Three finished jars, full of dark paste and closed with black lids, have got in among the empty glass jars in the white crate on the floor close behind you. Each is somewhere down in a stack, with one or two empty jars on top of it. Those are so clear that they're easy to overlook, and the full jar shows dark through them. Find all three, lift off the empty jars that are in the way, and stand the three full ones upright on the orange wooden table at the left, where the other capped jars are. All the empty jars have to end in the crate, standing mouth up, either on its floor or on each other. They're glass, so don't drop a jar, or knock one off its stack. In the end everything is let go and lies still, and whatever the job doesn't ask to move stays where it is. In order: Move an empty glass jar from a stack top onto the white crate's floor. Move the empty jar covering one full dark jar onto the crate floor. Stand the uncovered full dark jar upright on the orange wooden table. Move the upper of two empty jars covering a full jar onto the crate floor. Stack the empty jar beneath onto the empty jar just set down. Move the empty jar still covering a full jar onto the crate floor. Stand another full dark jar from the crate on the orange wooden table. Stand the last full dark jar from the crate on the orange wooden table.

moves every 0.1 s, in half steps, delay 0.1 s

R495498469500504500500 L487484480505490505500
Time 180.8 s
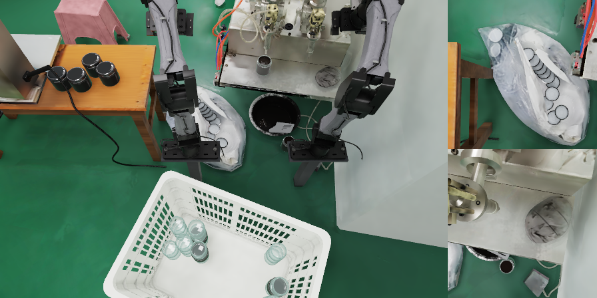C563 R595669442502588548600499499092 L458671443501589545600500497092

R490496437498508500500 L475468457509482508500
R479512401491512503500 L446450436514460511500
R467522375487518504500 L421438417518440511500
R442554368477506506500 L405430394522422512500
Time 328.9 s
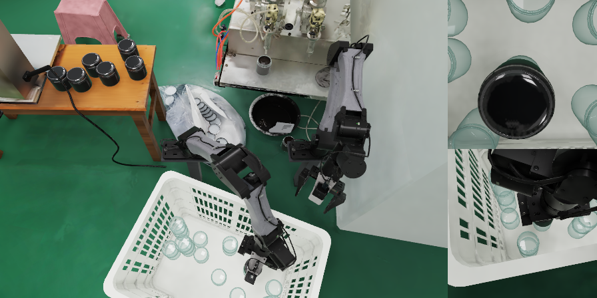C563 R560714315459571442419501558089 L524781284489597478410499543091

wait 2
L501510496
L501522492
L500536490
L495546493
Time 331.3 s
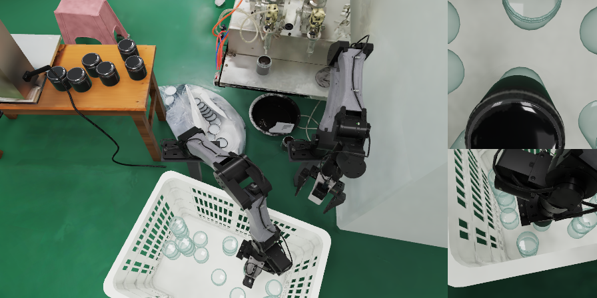C563 R560714315459571442419501558089 L523789281488597477410499543091

L499536492
L495538493
L497528493500500498495
L501518494500500498495
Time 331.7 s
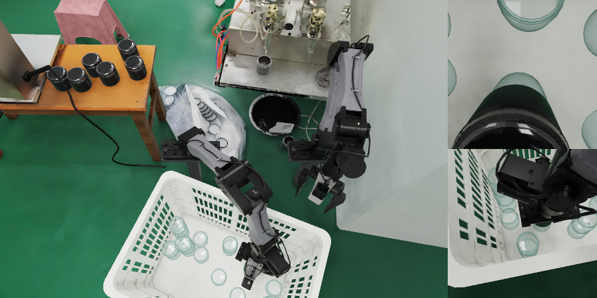C563 R560714315459571442419501558089 L522795280488597478410498543090

L507508493498500498490
L507502495498500498490
L506500499498500498490
L504502501500500498492
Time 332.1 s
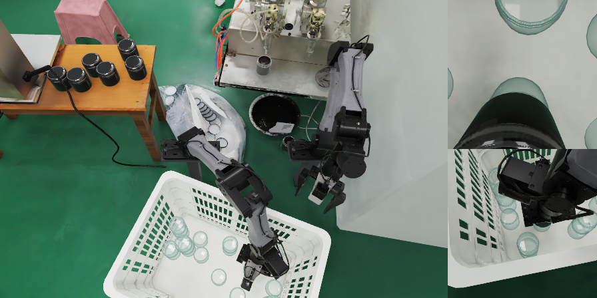C563 R560714315459571442419501558089 L522797279488597478410499543077

L504502501500500498490
L502504500500500498490
L502504500500500500490
L502504502502500500490
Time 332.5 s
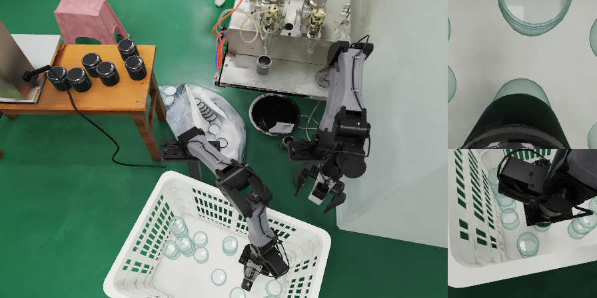C563 R560714315459571442419501558089 L523797279489597477410500543063

L499504504502500500490
L497506506504500501495
L500476502502500500495
L505446497500500498495
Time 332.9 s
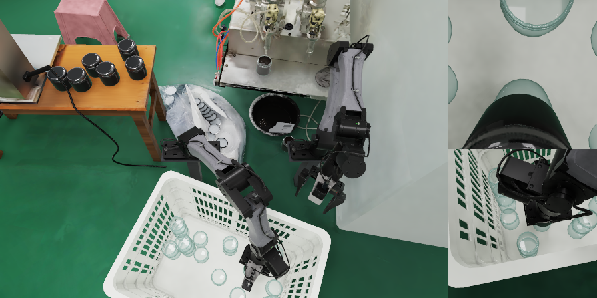C563 R560714315459571442419501558089 L523797279489597477410500543062

L502420500500498500505
L499396504
L494348509500494500500
L495308507496490497500
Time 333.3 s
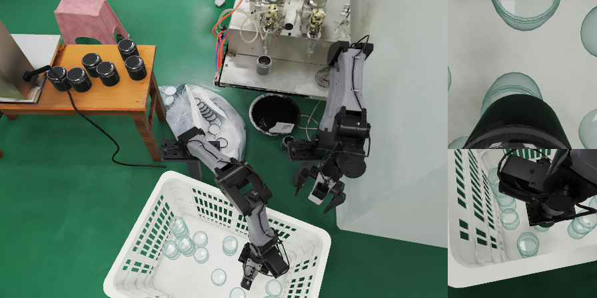C563 R560714315459571442419501558089 L522793281487597479410497543062

L487282518497480495500
L476276532496474497500
L462288558500464500500
L454302579504458503500
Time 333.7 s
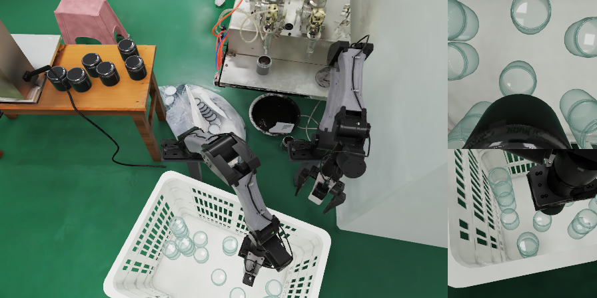C563 R560714315459571442419501558089 L521765282492597476406501535062

L454316602506448503500
L458324616506442503500
L457336633504434503500
L456350647504430503500
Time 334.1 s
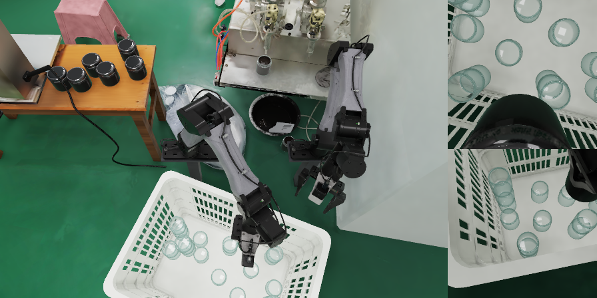C563 R560714315459571442419501558089 L514737294498597474401501512062

L461372666503422505500
L465392679505418505500
L467416689505416505500
L467432693505416505500
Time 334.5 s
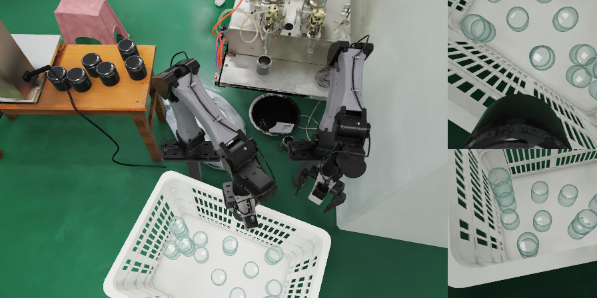C563 R560714315459571442419501558089 L510717316507596474403500476062

L469450692503418505500
L468460685501420504500
L471472670500428502500
L469482655500436502500
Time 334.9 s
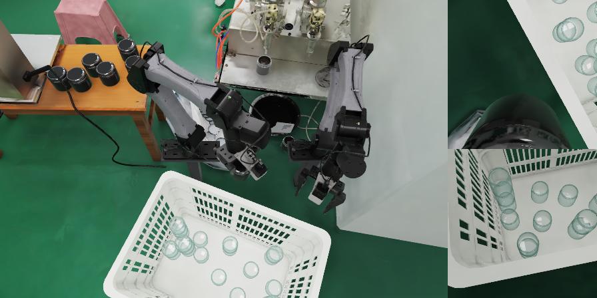C563 R560714315459571442419501558089 L509708345517596479424499435062

L465486632500446500500
L462488613500456500500
L457488596498464498500
L456486590497466495500
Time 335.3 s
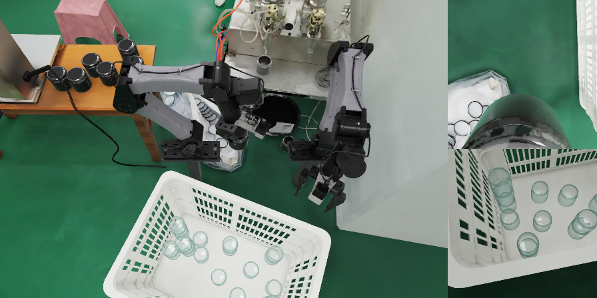C563 R560714315459571442419501558089 L508705369523597489456500410062

L452484581497466493500
L449480572499466492500
L446480564497466495500
L447482562494464497500
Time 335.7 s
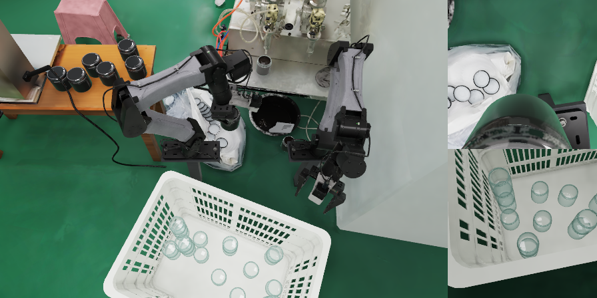C563 R560714315459571442419501558089 L501705386522597496485499401062

L441476559495460495500
L438472554497456491500
L429466545500452490500
L427462536502450490500
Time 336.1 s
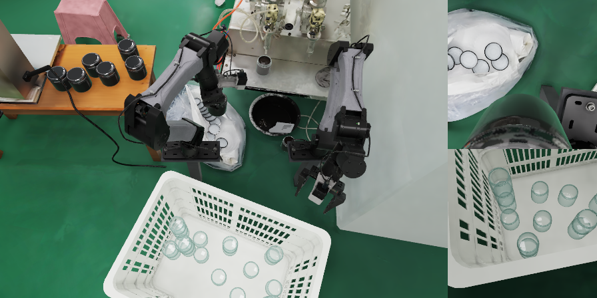C563 R560714315459571442419501558089 L490704400521598501518497402062

L421458525504444490500
L418458518503440492500
L411458511503434492500
L410458505505432493500
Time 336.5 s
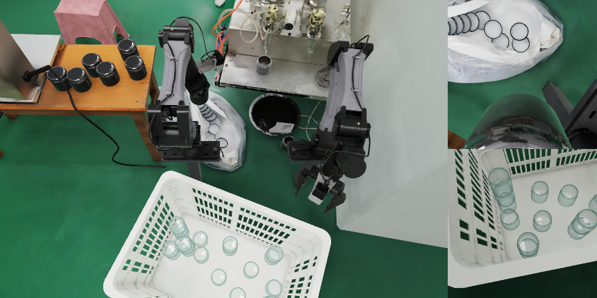C563 R560714315459571442419501558089 L472699409518598512560498420062

L403458498505426493500
L398456493507422493500
L378456491511416498500
L360458490512412502500
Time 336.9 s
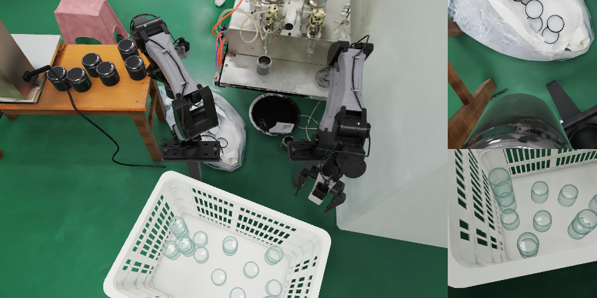C563 R560714315459571442419501558089 L454695410511598519588499453062

L353466491511416504500
L353474495511422506500
L371486506511438508500
L384490513510450510500
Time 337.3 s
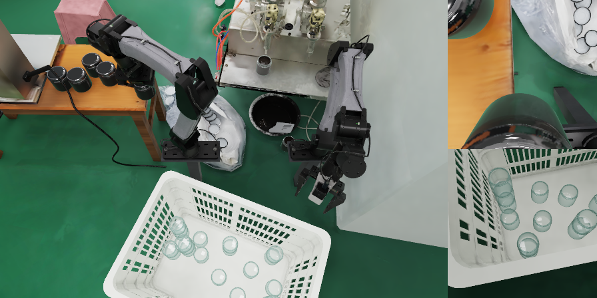C563 R560714315459571442419501558089 L430693408503598521600497498062

L427504514510468510500
L460516509508480510500
L485514506508490510500
L500518500505494505500
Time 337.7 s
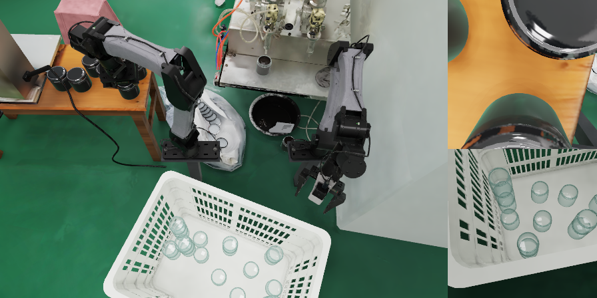C563 R560714315459571442419501558089 L418696410499597523599498514062

L502506498505496507500
L500498500507498507500
L500492498507498509500
L502492498505498507500
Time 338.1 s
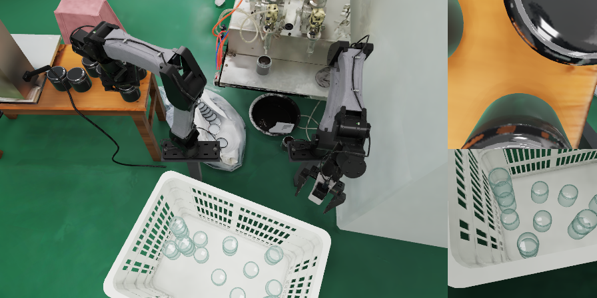C563 R560714315459571442419501558089 L418699410500597523599497515062

L505492497505500507500
L505492497505500507500
L505490497505500507500
L504490499505500507500
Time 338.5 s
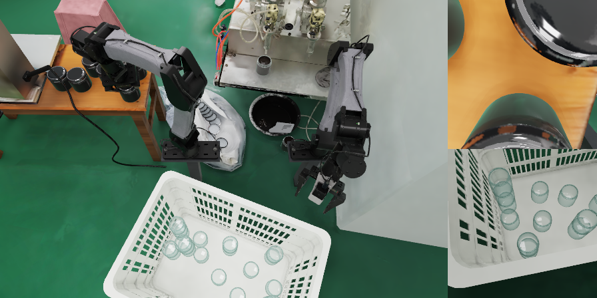C563 R560714315459571442419501558089 L418699410499597523599498516062

L502492498
hold
hold
hold
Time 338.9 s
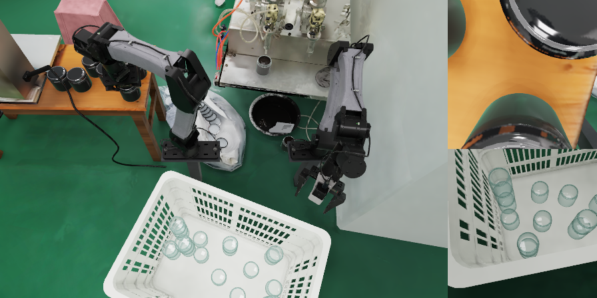C563 R560714315459571442419501558089 L419698410496597525599500515062

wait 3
L500504502
L500508502
L500510502500500498530
L500510502500500498530
L500508502500500498517
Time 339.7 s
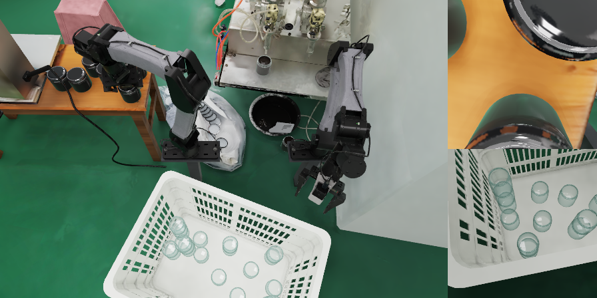C563 R560714315459571442419501558089 L418699410496597525599500516082

L504510499
L509510497
L511510496499500494500
L519498493497500491500
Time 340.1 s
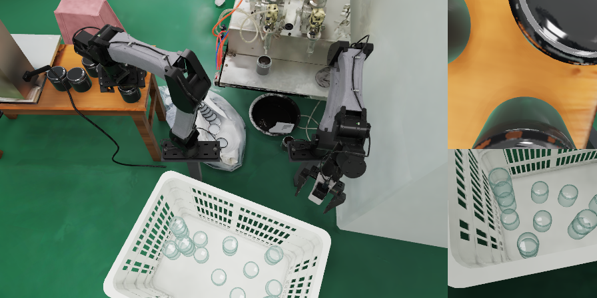C563 R560714315459571442419501558089 L418699410495597525599501516091

L524486490498500487500
L523462486498502489500
L521440483499502492500
L513426504503508494500
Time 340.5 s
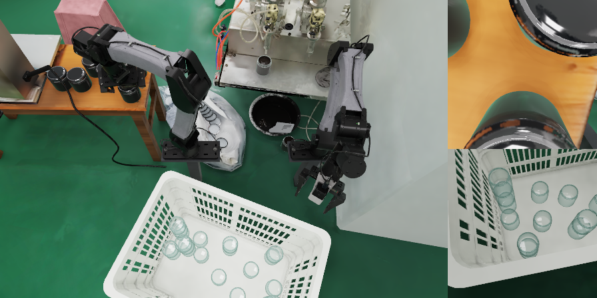C563 R560714315459571442419501558089 L418696409495596526599501517091

L514430525505514493500
L508450534512508492500
L504472537516502491500
L509490530514500490500
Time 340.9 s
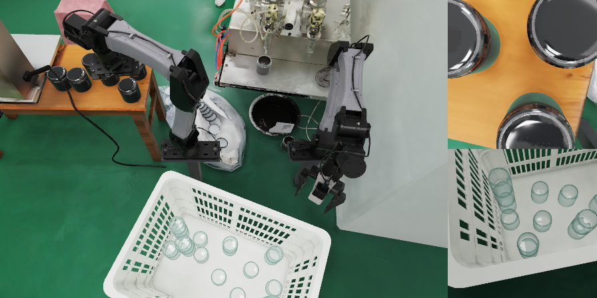C563 R560714315459571442419501558089 L416684412490594533599505516091

L505492527512498490500
L505494519508498491500
L503496517505498493500
L502496514
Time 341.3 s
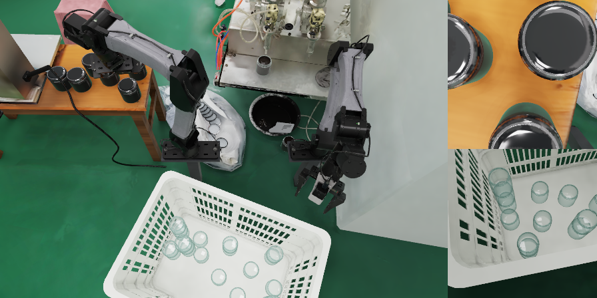C563 R560714315459571442419501558089 L417684414492593537599502516091

L500498512
L500498512
L500498512
L500498510
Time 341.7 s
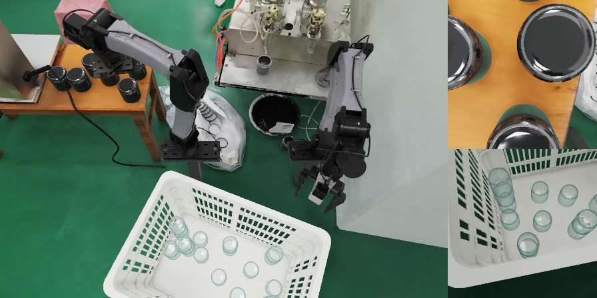C563 R560714315459571442419501558089 L417683414493592538599501517091

L499500508
L499504504
hold
hold
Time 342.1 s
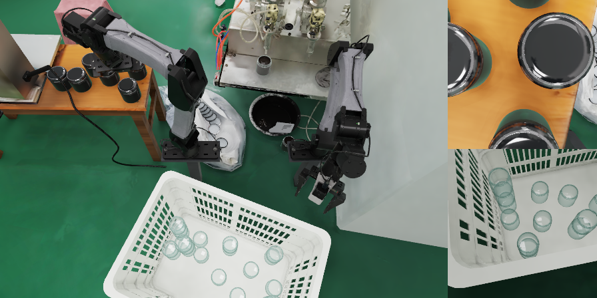C563 R560714315459571442419501558089 L417683415494592538599500517091

hold
hold
hold
hold
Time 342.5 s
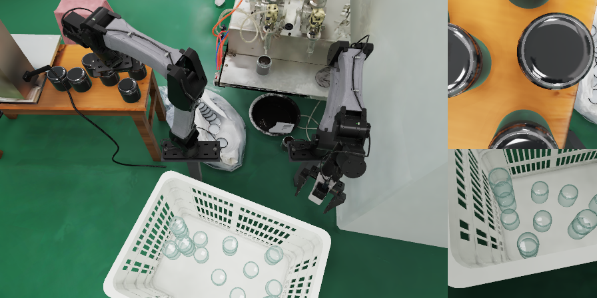C563 R560714315459571442419501558089 L417683415494592538599500517091

hold
hold
hold
hold
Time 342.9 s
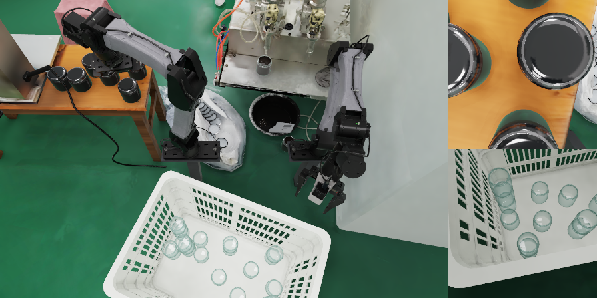C563 R560714315459571442419501558089 L417683415494592538599500517091

hold
hold
hold
hold
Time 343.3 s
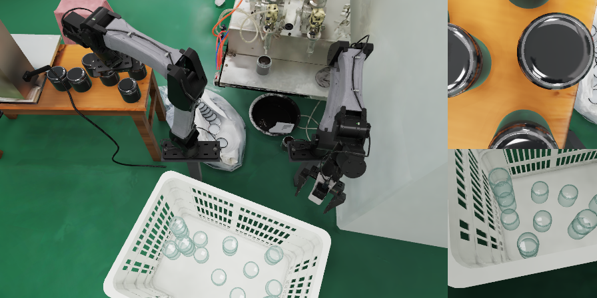C563 R560714315459571442419501558089 L417683415494592538599500517091

done
